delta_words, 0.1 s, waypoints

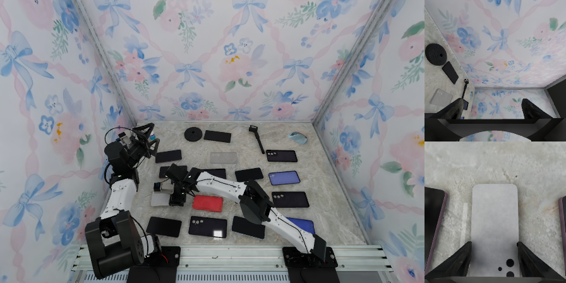R -191 867 359, -51 86 -1, -4 -1 100, 69. L -239 585 514, 47 -1 88, 0 -100 0, 91. Camera 885, 0 78 63, 100 0 0

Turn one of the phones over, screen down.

R right 2 down 1 near 1 tipnear 1 cw 1 close 40 L up 1 tipaway 0 open 1
